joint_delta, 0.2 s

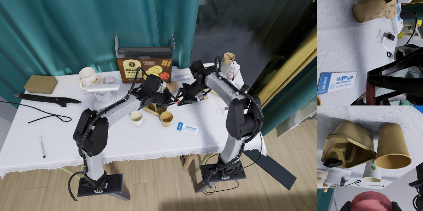R joints 13 104 87 -64 -36 98, 340 -122 171, 1 61 -80, -99 -11 -9, 41. L joints -41 109 84 -18 30 -58, 335 -100 179, 15 -79 -59, -1 -60 80, 21. Camera -146 13 914, 53 -3 -84, -10 -100 -2

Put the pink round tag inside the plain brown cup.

R500500500500500500496 L500501499498499502491
